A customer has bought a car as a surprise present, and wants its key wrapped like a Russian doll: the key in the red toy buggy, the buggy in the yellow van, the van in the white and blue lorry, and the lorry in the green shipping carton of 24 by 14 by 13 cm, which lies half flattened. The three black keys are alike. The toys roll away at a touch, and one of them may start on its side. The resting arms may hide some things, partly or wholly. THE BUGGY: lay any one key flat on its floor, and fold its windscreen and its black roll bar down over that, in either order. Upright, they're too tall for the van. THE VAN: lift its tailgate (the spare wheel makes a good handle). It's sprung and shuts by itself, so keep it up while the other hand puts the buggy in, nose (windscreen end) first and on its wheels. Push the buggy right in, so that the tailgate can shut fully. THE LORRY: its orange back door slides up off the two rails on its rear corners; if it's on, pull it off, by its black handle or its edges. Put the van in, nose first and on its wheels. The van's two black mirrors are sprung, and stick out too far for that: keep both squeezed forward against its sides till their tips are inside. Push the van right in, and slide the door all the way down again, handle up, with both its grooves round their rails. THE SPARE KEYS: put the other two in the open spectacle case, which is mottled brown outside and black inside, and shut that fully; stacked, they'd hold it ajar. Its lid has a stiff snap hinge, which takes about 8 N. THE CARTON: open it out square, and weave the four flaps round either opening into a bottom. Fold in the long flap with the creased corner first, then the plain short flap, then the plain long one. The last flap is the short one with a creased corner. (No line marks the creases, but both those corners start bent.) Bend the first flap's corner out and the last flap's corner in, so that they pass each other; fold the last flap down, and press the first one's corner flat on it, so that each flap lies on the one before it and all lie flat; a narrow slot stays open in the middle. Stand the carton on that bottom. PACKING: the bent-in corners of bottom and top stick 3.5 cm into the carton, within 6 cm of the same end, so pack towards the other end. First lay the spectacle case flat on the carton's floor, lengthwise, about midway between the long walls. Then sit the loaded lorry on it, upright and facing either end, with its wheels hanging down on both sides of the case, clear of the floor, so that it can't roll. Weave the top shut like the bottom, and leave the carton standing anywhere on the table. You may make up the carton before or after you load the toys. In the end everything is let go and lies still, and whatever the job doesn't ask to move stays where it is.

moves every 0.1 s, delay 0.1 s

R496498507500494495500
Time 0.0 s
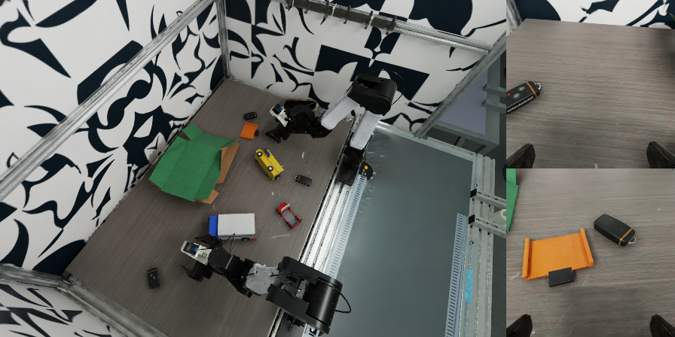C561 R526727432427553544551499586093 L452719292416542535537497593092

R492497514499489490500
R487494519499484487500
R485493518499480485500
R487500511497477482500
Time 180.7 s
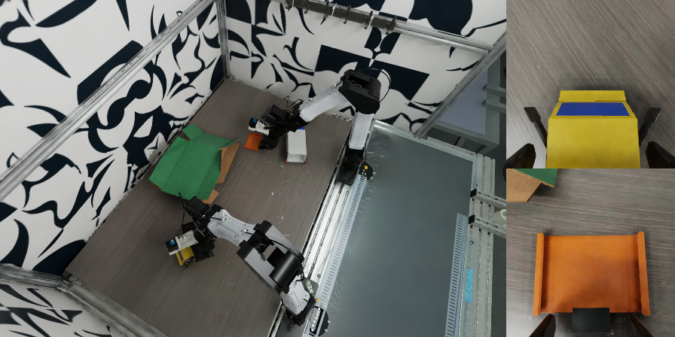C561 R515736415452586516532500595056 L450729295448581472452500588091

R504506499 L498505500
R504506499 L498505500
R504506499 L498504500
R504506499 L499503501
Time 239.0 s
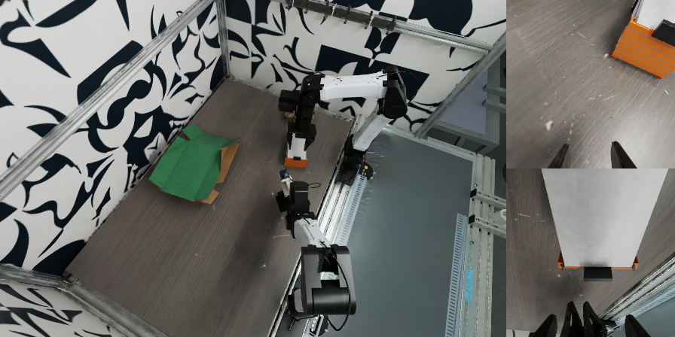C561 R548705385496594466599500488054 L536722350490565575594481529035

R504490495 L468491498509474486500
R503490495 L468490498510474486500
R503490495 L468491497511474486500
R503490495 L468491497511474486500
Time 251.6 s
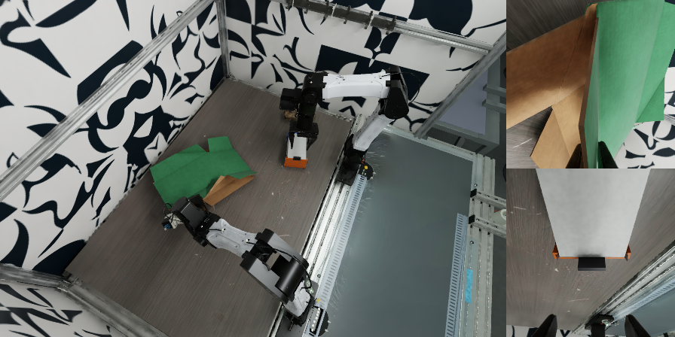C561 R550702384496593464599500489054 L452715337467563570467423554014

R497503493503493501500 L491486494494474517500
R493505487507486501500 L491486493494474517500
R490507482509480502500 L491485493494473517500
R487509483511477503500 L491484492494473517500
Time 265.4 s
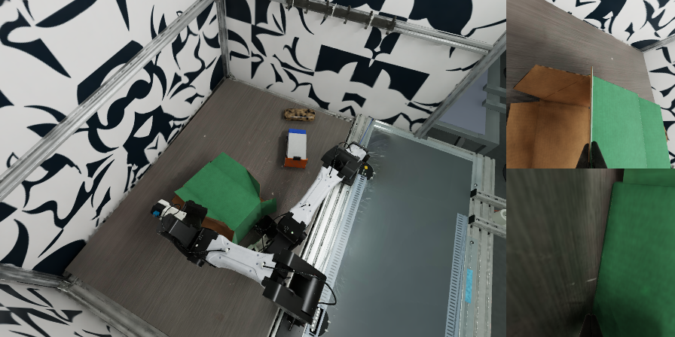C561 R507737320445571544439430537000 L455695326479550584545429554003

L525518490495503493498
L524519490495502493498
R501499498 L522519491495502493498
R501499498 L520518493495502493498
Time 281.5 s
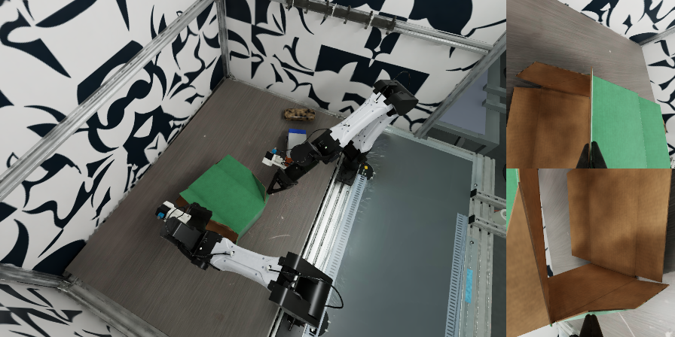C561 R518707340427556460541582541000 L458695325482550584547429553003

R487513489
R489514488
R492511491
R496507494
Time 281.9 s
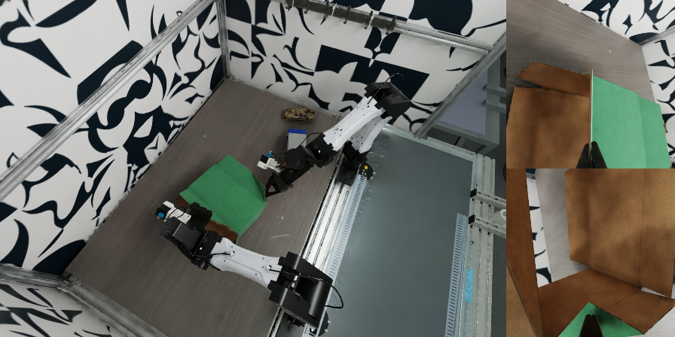C561 R514711338428556460541582541000 L458695325482550584547429553003

R498504496
R499504496
R499499511500502501500
R499493525500505501500
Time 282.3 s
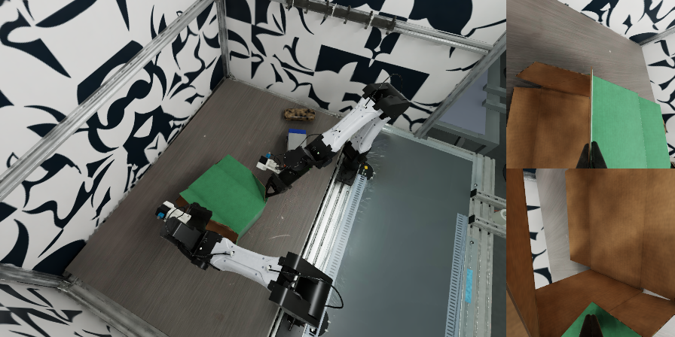C561 R513711338427556460540582541000 L458695325482550584547429553003

R499489534501507501500
R501487542501508500500
R505492542502507498500
R507499537502506496500
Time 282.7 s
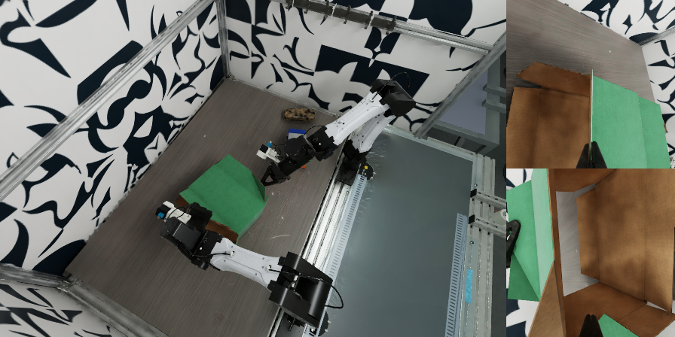C561 R511704346422552464539584537000 L458695325482550584547429553003

R500496537502506495500
R493491537502507495500
R481483535502508496500
R473476530501508498500
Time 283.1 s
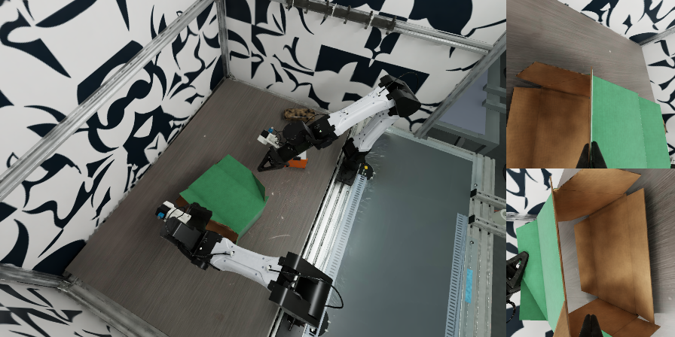C561 R509698361420553474545583532000 L458695325482550584547429553003

R473487509501505497500
R477505494501502495500
R484517486501501493500
R492518488501501494500
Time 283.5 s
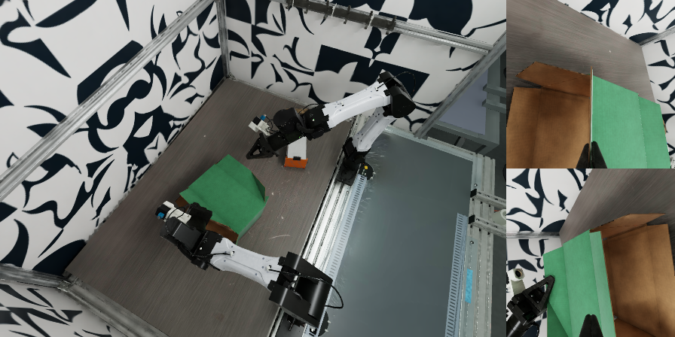C561 R499690365417552478544584530000 L458695325482550584547429553003

R492512490501501496500
R491508492500502498500
R489508491
R491510491500502497500
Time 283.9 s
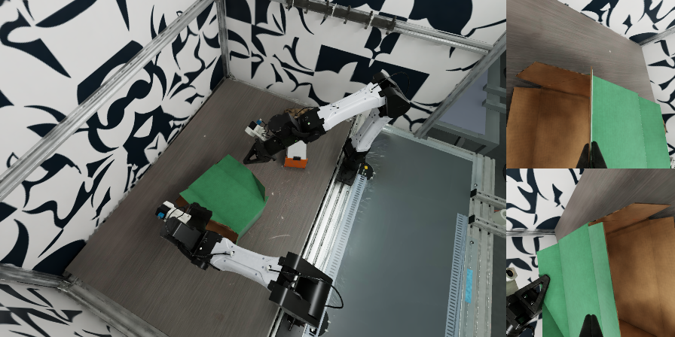C561 R497691361419554478546583531000 L458695325482550584547429553003

R493509494
R493508494
R493509494
R492511493
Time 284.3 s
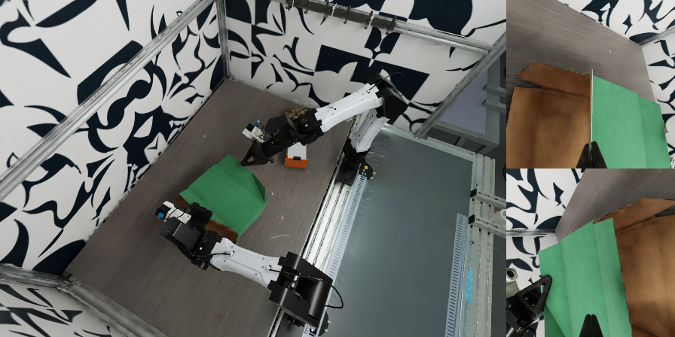C561 R495691359418554478546583531000 L458695325482550584547429553003

R493512493
R495511496
R497511497
R498510499
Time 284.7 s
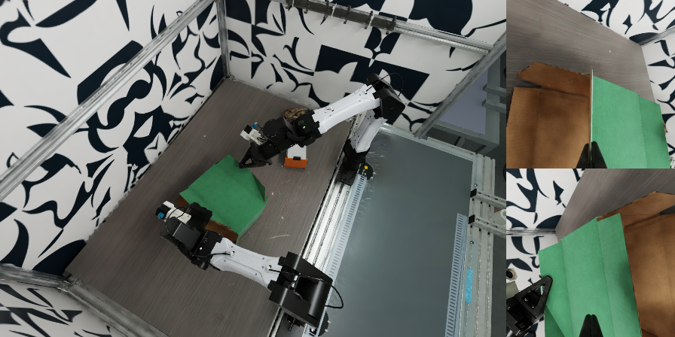C561 R493691358419554478547583531000 L458695325482550584547429553003

R498510499
R498510498
R499511498
R499511498
R499511498
R499511499
R499511499
R499511499
R499511499
R499511499
R499510499
R499507499
R500503499
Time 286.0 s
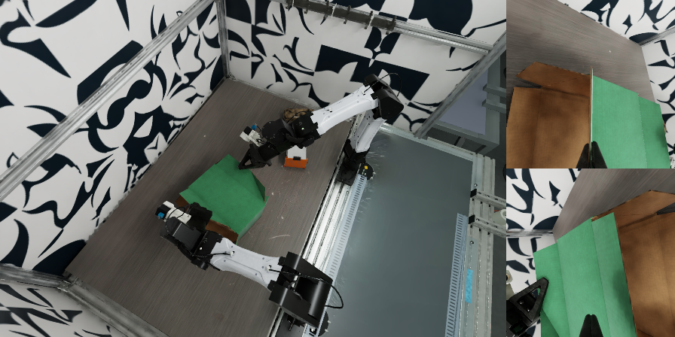C561 R493693358419555479548582530000 L458695325482550584547429553003

hold
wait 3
R500508506
R500516511
R502524513
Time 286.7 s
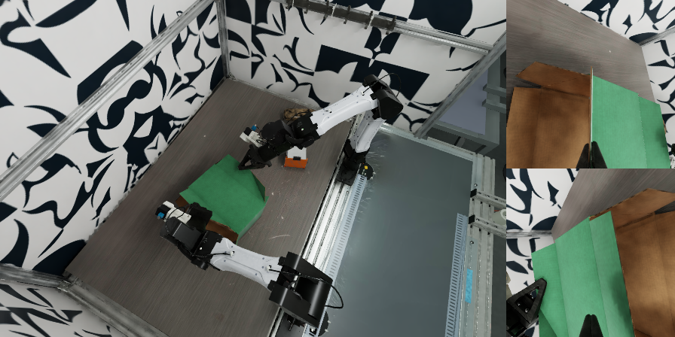C561 R493694357419555479549582530000 L458695325482550584547429553003

R504531511
R502531506
R500528500
R497529496
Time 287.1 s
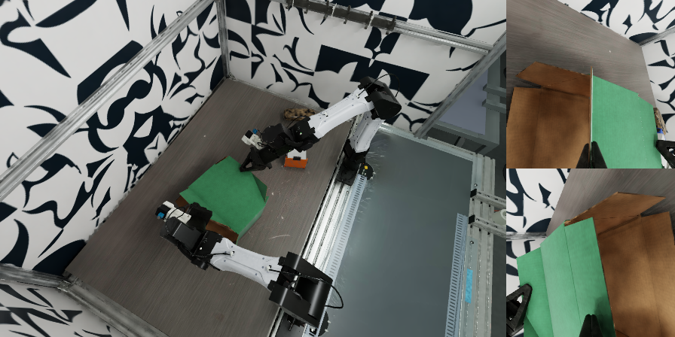C561 R494700359420556480550582529000 L458695325482550584547429553003

R495531494
R492529492
R492526489
R491521487
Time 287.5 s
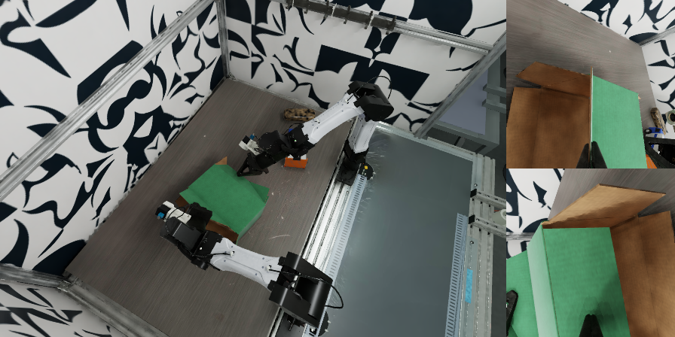C561 R491708358419555480548582529000 L458695325482550584547429553002

R490517486
R492510488
R495504491
R499500509497495501500
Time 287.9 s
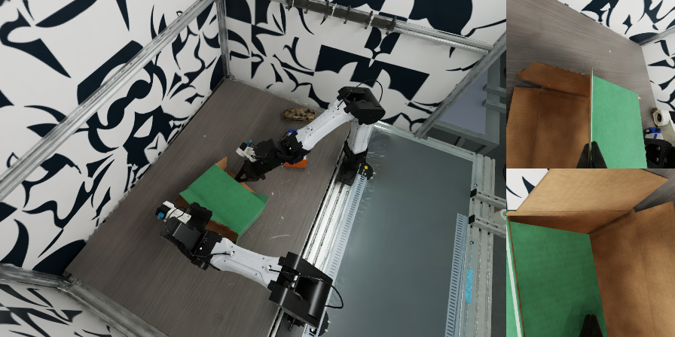C561 R489714355420557481550581531000 L458695325482550584547429553002

R499499525496492500500
R501500535494488499500
R504502543494487498500
R508504539494483498500
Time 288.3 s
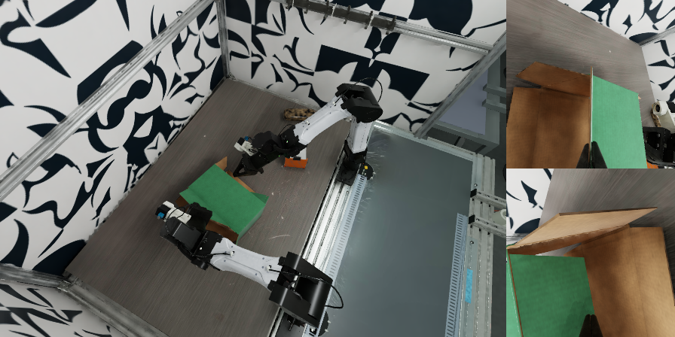C561 R487714364421556476550582528000 L458695325482550584547429553002

R511505530495481497500
R507505527494480497500
R500505527494479497500
R498505522494481497500
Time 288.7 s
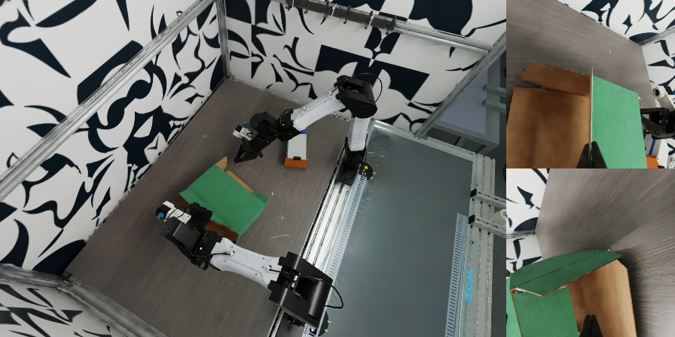C561 R488715377425557467550582528000 L458695325482550584547429553003

R492507520494481497500
R488508517493480496500
R484507516493481496500
R483507504493483496500
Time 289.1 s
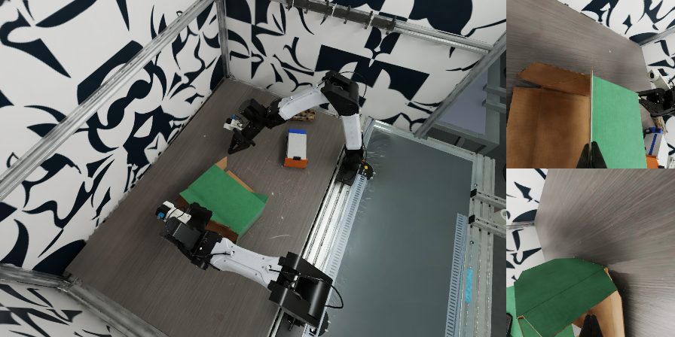C561 R480716389432557453547582531000 L458695325482550584547429553002

R484507493493485496500
R482506476494488497500
R481506465495491497500
R491504468496494497500
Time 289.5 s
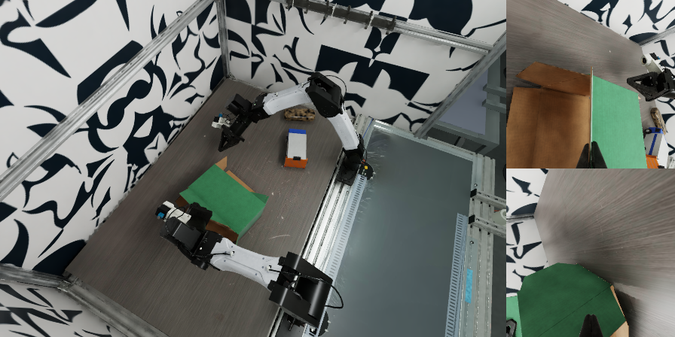C561 R471717391437556446546583533000 L458695325482550584547429553002

R498503480496496498500
R509503490497499498500
R515504492497500498500
R521505487498500498500
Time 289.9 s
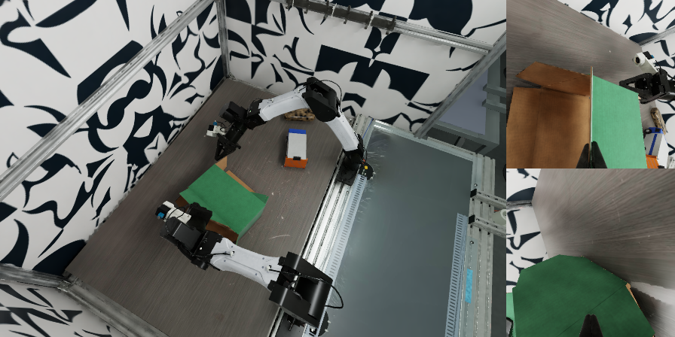C561 R469718381441556442545583534000 L458695325482550584547429553002

R523499486
R518487482499499504500
R514481479499499506500
R511482476499499506500
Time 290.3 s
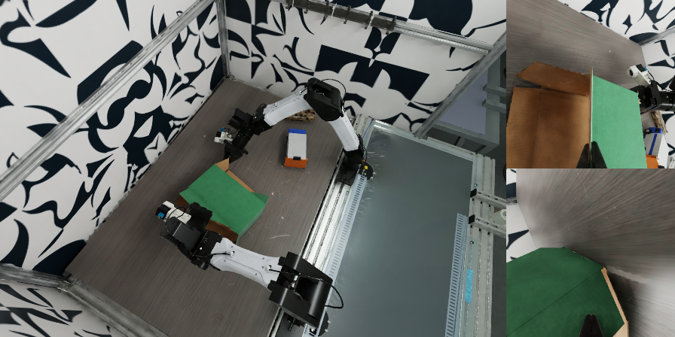C561 R476724378444559442550580533000 L458695325482550584547429553002

R509486475499499505500
R506487481499499504500
R502487482498499504500
R501487484498499504500
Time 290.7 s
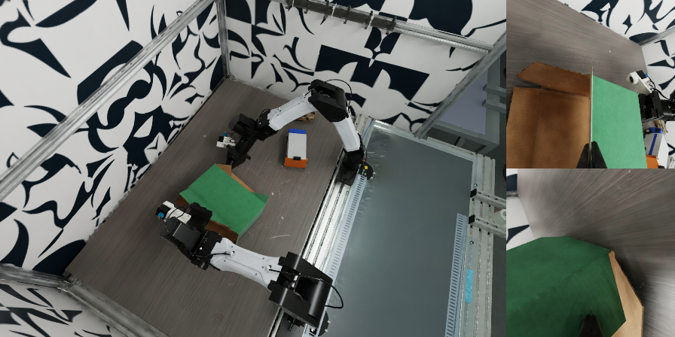C561 R478723372443558442549581533000 L458695325482550584547429553002

R501487484498499504500
R501487485498498503500
R501487487498498503500
R500487487498498503500
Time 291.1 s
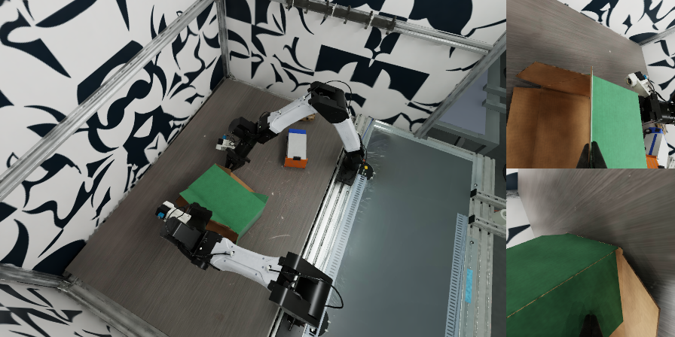C561 R478723369442558443549581533000 L458695325482550584547429553002

R499487486498498503500
R498487485498497503500
R498487486498497503500
R499487488498497503500
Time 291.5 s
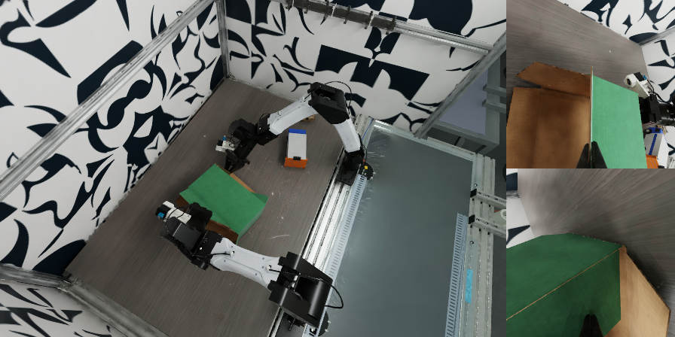C561 R477723367442558443549581532000 L458695325482550584547429553002

R499487488498497503500
R499487489498497504500
R500487489498496504500
R500487490498496504500
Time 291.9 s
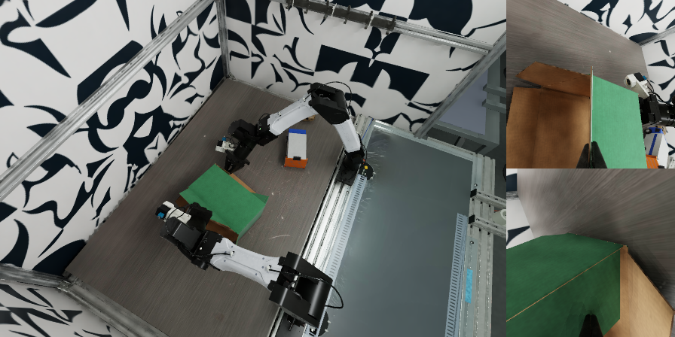C561 R477723366442559444550581532000 L458695325482550584547429553002

R500487490498496504500
R500487490498496504500
R500487490498496504500
R500487490498496504500
R500487490498496504500
R500487490498496504500
R500488491498496503500
R500489493498497503500
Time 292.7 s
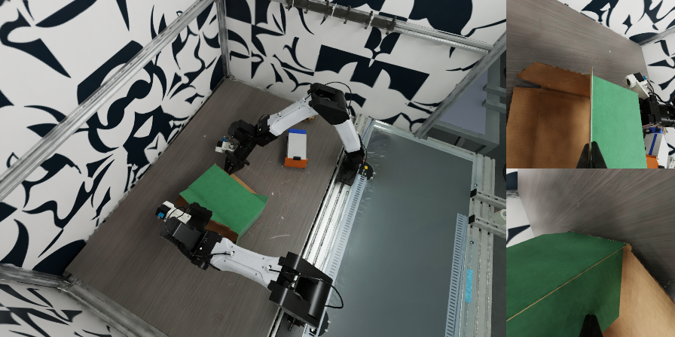C561 R477723365442558443549581533000 L458695325482550584547429553002

R500490497498498503500
R499490500
R499491500
R499491500
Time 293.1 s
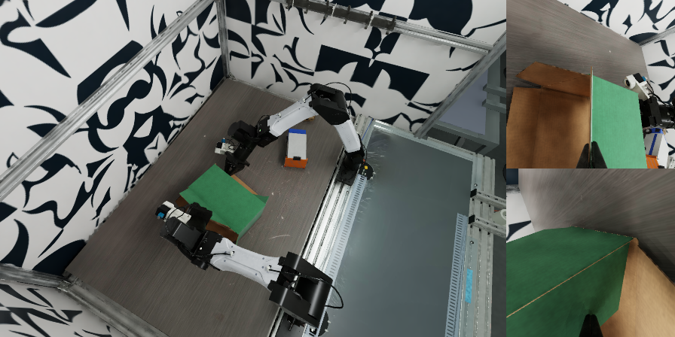C561 R477723364442557442548581533000 L458695325482550584547429553002

R499491500
R499491501
R499491501
R499492501
R499494502
R499494502
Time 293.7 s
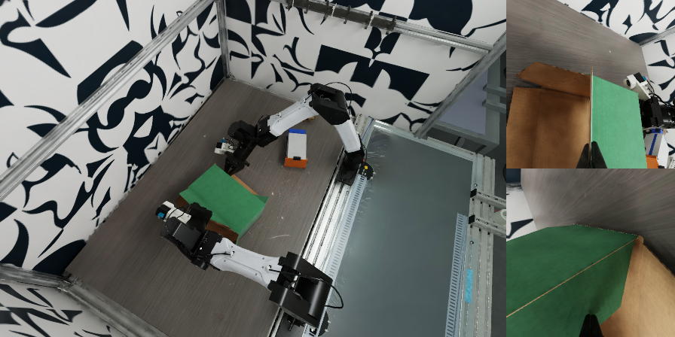C561 R477722363442556441547582532000 L458695325482550584547429553003

R499494502
R499495502
R499498502
R500501503
R500503503
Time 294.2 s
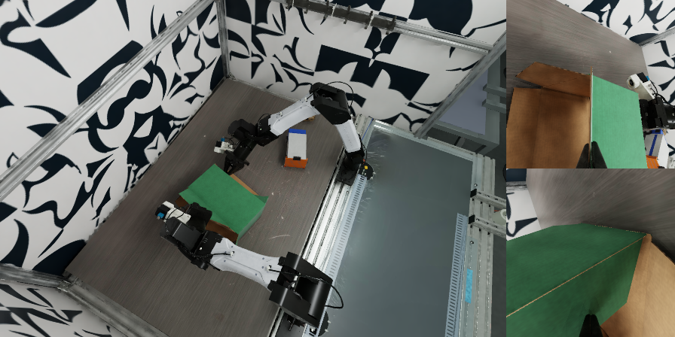C561 R477720363442555440545583532000 L458695325481550584547429553003

R500503503
R500503503
R509503515502502498500
R519503527504503497500
R523504531505504496500
R529511537507505494500
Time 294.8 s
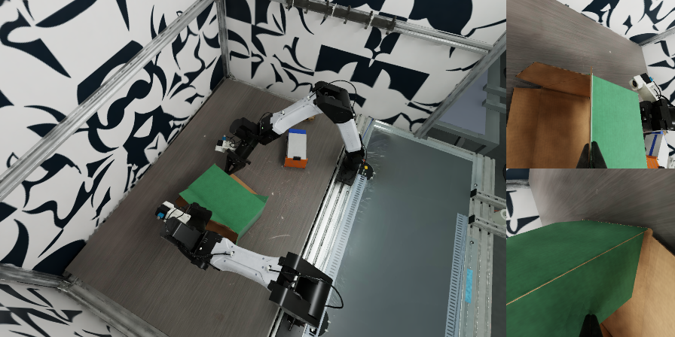C561 R479717364441554440544584533000 L458695325481550584547429553003

R535520538508505491500
R532526528507504490500
R533534516508504489500
R534540505509504489500
